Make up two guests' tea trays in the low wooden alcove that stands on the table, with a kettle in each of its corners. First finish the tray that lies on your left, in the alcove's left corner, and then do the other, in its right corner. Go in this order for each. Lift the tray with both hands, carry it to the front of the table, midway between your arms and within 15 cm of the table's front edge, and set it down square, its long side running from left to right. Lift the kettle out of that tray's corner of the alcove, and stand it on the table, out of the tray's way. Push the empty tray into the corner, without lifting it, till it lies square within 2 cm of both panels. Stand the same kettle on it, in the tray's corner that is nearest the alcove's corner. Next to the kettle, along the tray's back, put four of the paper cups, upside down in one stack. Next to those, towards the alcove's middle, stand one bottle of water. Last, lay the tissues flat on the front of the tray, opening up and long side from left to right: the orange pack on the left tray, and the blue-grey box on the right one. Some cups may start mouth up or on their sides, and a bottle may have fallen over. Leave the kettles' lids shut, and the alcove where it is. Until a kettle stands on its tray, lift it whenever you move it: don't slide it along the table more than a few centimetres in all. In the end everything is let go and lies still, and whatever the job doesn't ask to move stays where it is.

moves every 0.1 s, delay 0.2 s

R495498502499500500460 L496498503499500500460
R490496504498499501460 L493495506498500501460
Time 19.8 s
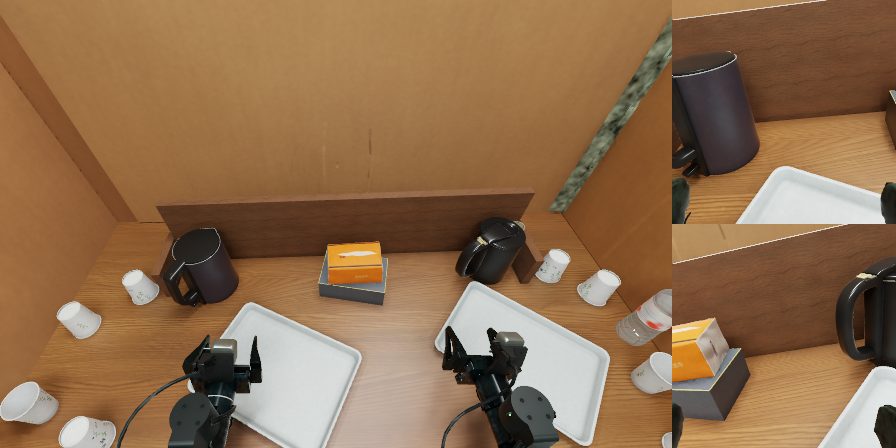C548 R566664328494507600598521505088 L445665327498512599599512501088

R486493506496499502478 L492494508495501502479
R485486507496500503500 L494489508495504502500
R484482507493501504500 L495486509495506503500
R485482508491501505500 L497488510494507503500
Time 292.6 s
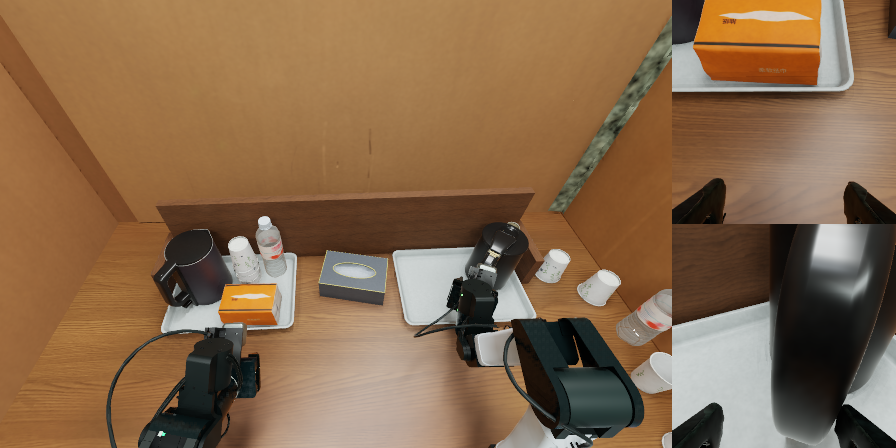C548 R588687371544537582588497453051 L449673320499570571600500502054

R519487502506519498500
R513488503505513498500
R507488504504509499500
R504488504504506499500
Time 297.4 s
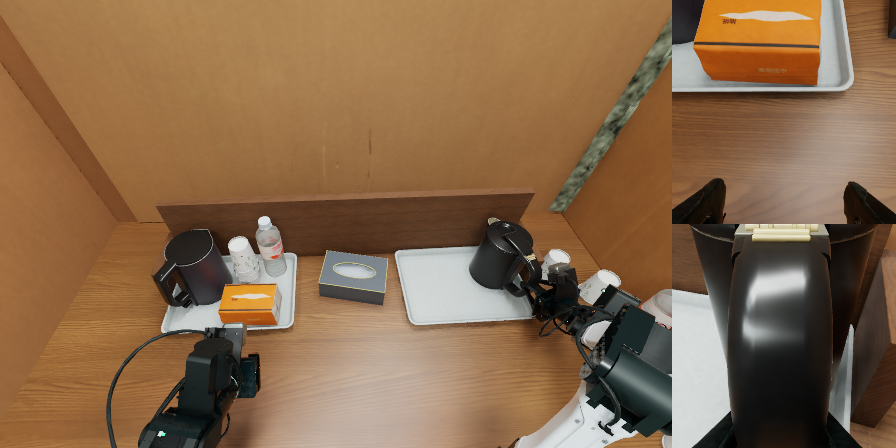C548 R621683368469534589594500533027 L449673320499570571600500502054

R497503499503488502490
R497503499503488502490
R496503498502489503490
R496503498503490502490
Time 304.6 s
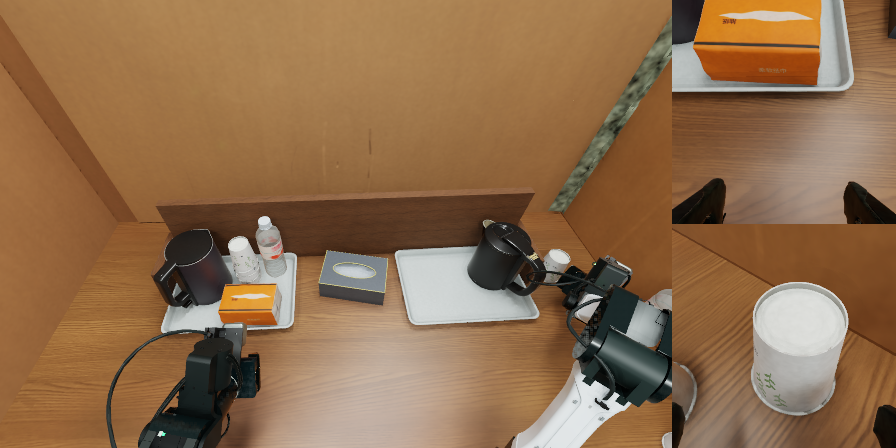C548 R668691367567553552561500421088 L449673320499570571600500502054

R502498499
hold
hold
hold
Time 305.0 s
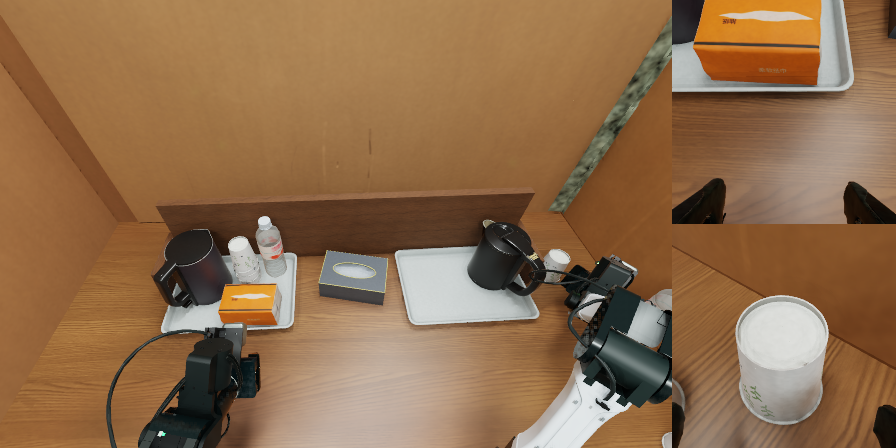C548 R670690366569552550559499419088 L449673320499570571600500502054

hold
R510507506
R520515511499500501500
R525523515
R523528516498499502500
R518524517498498501500
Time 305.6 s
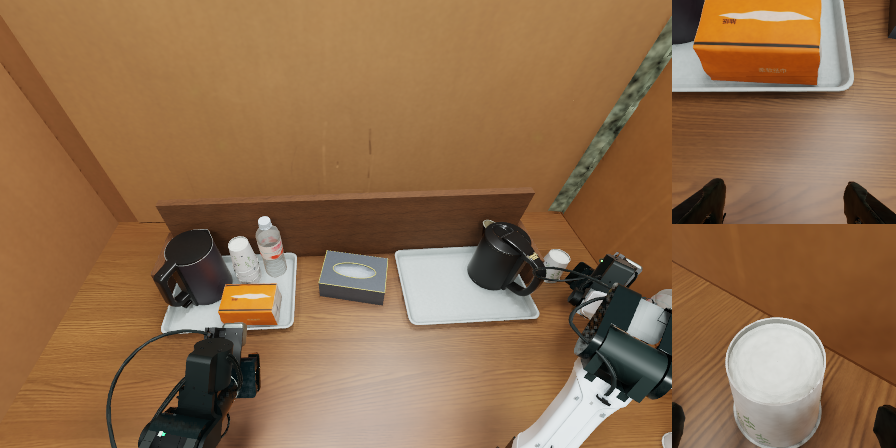C548 R675691369570551549558499418088 L449673320499570571600500502054

R515519516499497501500
R506509511500497500500
R499502507500497500500
R496500505500496500500
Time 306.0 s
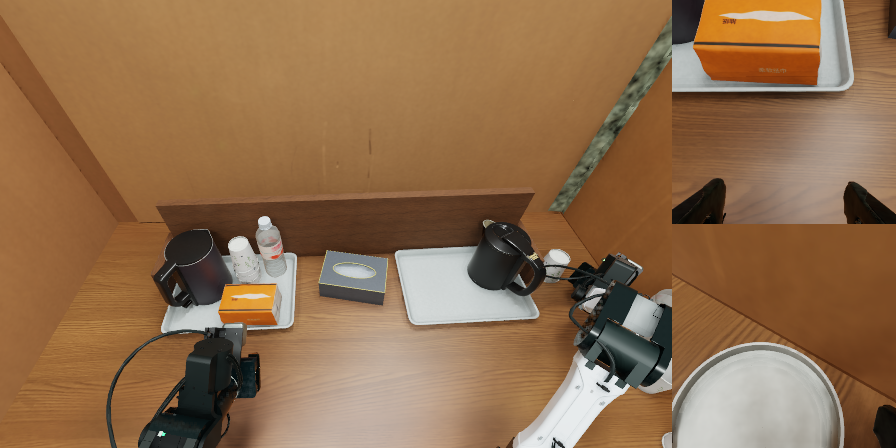C548 R683697373571552548556499417088 L449673320499570571600500502054

R496500505500496500500
R495500505500496500500
R496500505500497500500
R496500505500497500464
R496500504500497500464
R497500504500497500482
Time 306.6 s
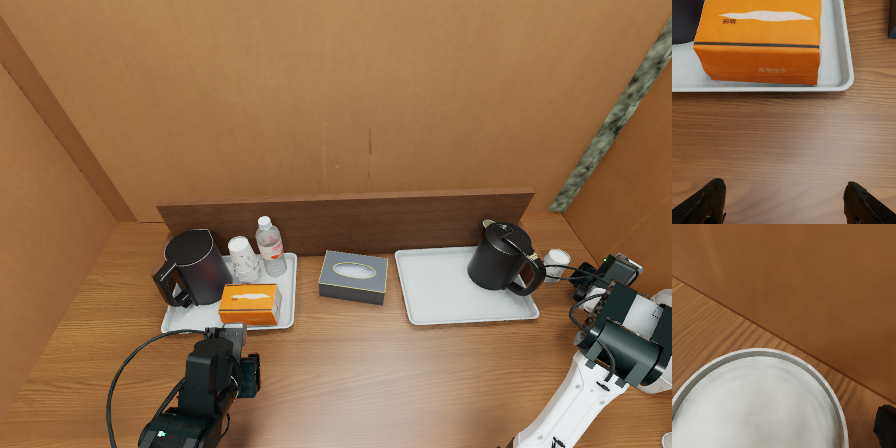C548 R683698373570552548557500418069 L449673320499570571600500502054

R497500503499498500492
R498500502500499500492
R500500500500500500492
R502479501501500499490
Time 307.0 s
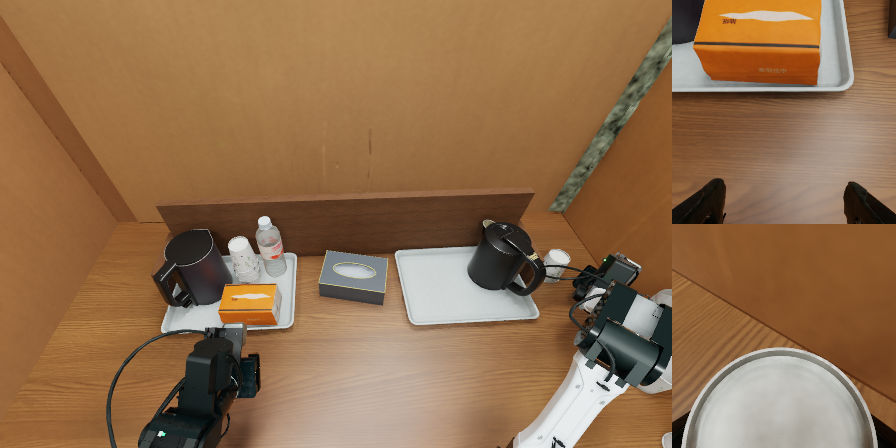C548 R682698374569552550559500419060 L449673320499570571600500502054

R503458502503500497490
R495442505504500498490
R489428507505500498490
R481416508508500499490
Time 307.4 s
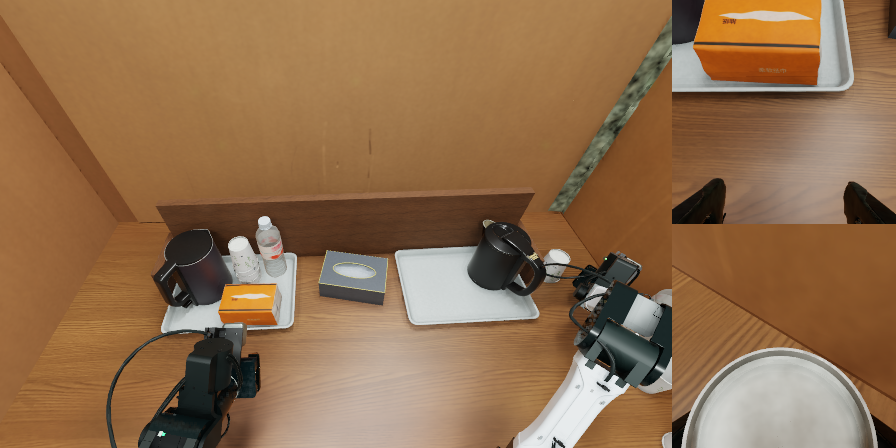C548 R682697374568555549559499419060 L449673320499570571600500502054

R484432508509500498490
R478437505509501501490
R474444500507502505490
R467438499507503506490
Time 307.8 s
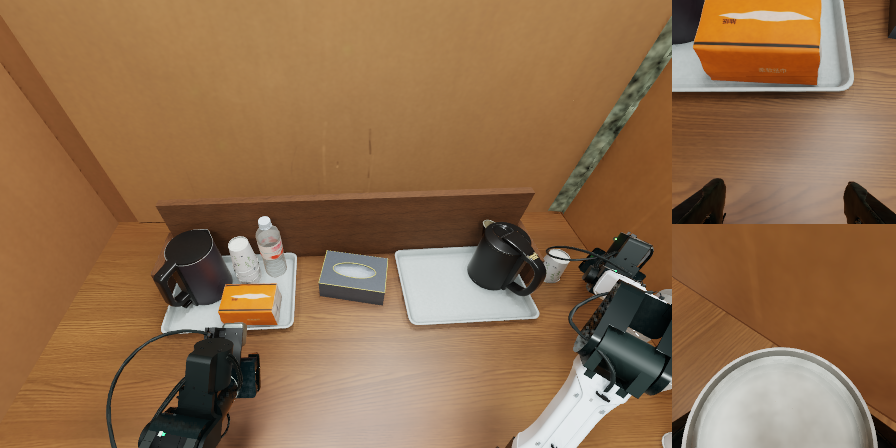C548 R677679375567554551560501420059 L449673320499570571600500502054

R466425502510503504490
R465421502511503503490
R464426499511504503490
R462434497510504503490
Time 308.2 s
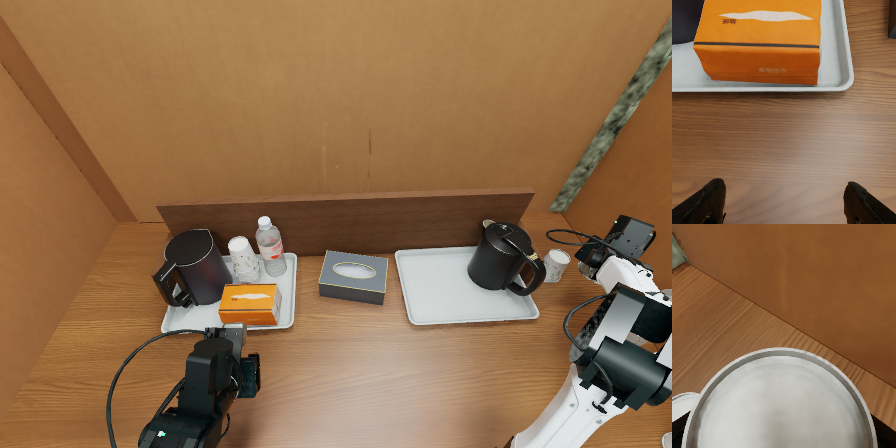C548 R667667375561560551560506420059 L449673320499570571600500502054

R463443496508505503490
R464449496507505502490
R466455495507505501490
R465458494507506501490
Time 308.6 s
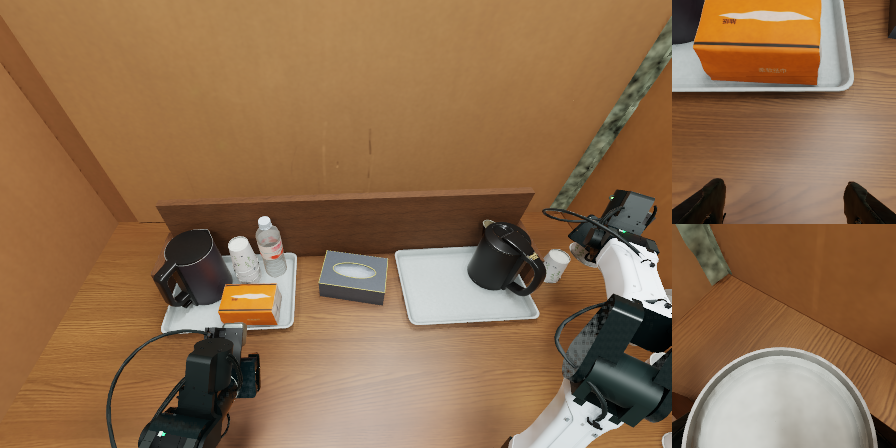C548 R652651376557561554560514421059 L449673320499570571600500502054

R464461493506506501490
R464462493506506500490
R463467492506506500490
R463471491506506500490
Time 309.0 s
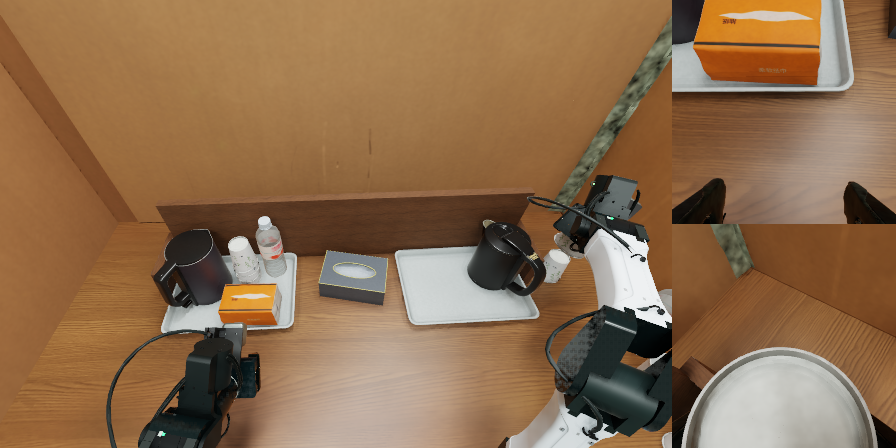C548 R639644377555562555560516421059 L449673320499570571600500502054

R462476490505507500490
R462483489503507500490
R462490488502507500490
R463494487501507499490
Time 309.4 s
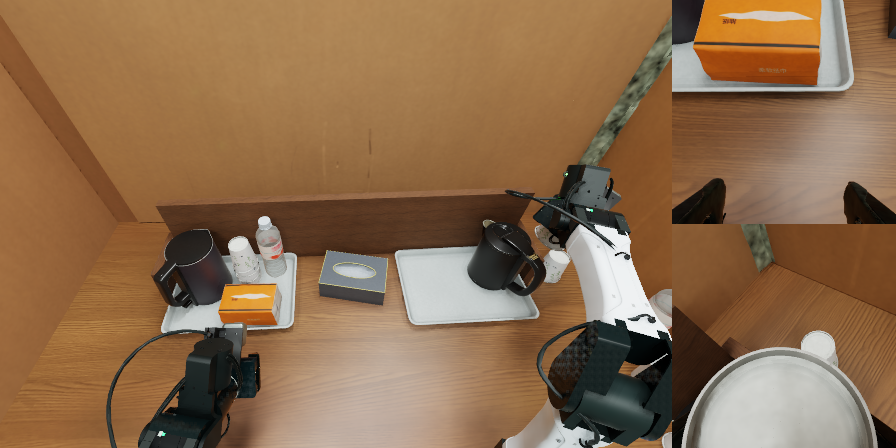C548 R627639377555562556559518422059 L449673320499570571600500502054

R463496486501507499490
R464498486500508499490
R465498489501508498490
R466496494502508497490
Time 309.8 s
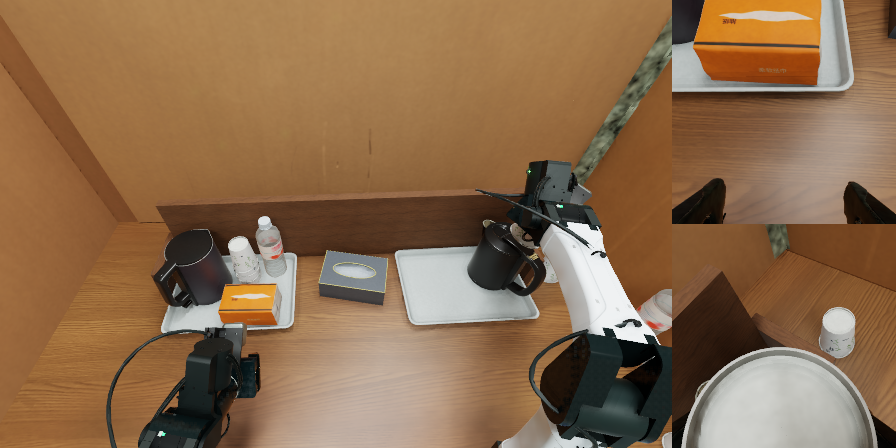C548 R610638378555563556559518422059 L449673320499570571600500502054

R467500498502508497490
R469505502500508496490
R481505503501508497490
R481508506500508496490
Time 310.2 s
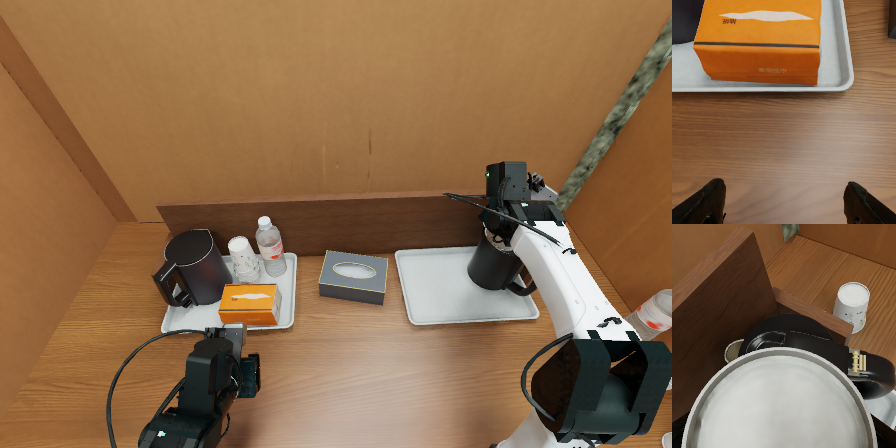C548 R596638378556563555559516421059 L449673320499570571600500502054

R477506506501507496490
R473508514502506495490
R475512518501506494490
R488517524501507493490
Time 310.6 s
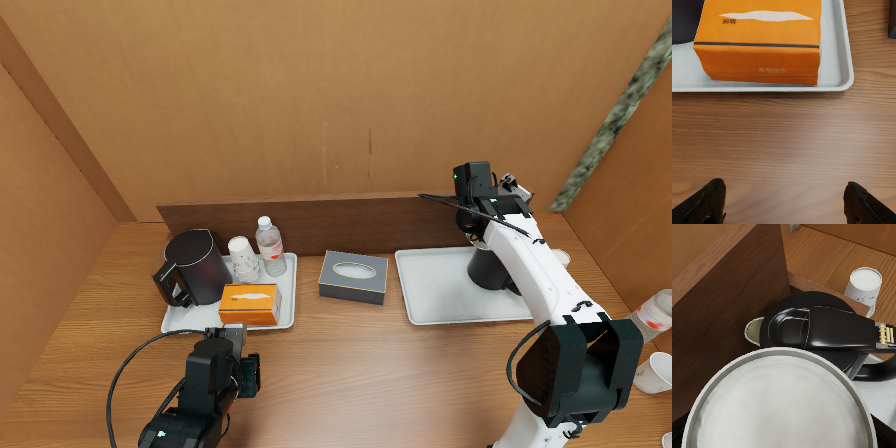C548 R588642382558562553558514420059 L449673320499570571600500502054

R497520528501506493490
R507522528501507493490
R512523526501506493490
R513528521500506492490
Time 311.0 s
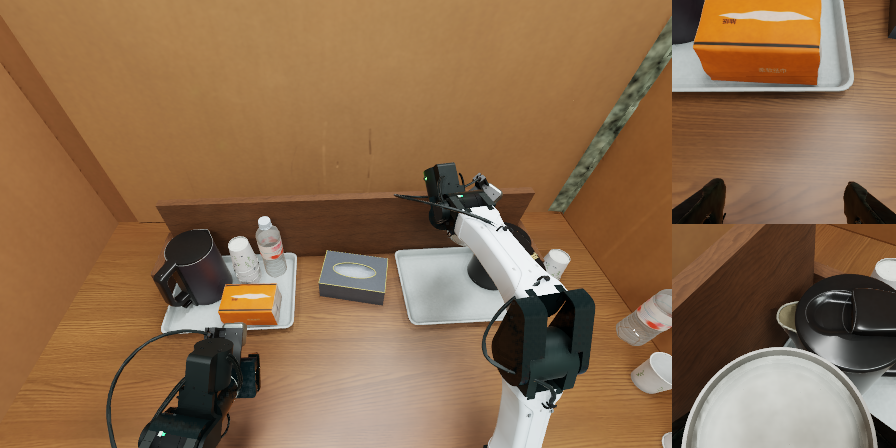C548 R582649391561561551558510419059 L449673320499570571600500502054

R513533516498505491490
R513524508498505492490
R512528501496504491490
R511534497495504491490
